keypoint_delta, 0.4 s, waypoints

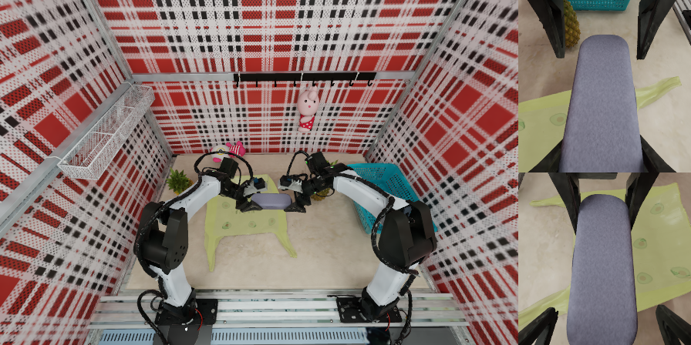R 100 645 403, -73 69 0, -2 -2 100, 94. L -5 658 399, 78 62 -1, 1 -2 -100, 61. Camera 795, -1 77 64, 100 1 0

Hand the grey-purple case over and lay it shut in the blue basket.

R493518497503502493510510502 L500500500500501541500500459
